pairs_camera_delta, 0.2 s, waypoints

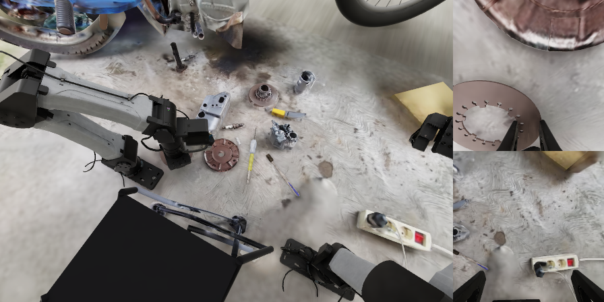R 419 -5 451, 21 2 98, 88 43 -20, 95. L -148 34 733, -3 42 91, 37 85 -38, 24. Camera 700, 1 -42 -91

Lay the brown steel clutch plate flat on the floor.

L: position x=-2 y=+1 z=+9 rotation rx=+0.9 ry=-0.2 rz=-0.3 grip=+18
